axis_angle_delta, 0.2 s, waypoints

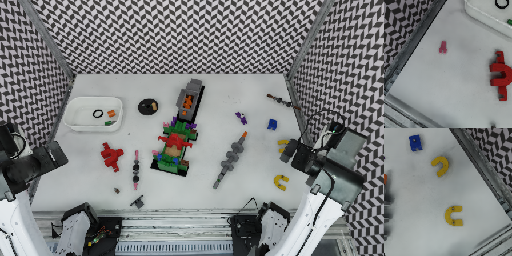R 137 -384 286, 52 -30 -80, -50 -86 0, 105. L 135 383 285, 52 30 -80, 50 -86 0, 105. Camera -119 -39 880, 52 -1 -85, -1 -100 1

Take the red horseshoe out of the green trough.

right position: 0.0 0.0 0.1; rotation: 0.46 -0.14 0.88 0.6
left position: 0.0 0.0 0.1; rotation: 0.60 0.59 0.54 0.2
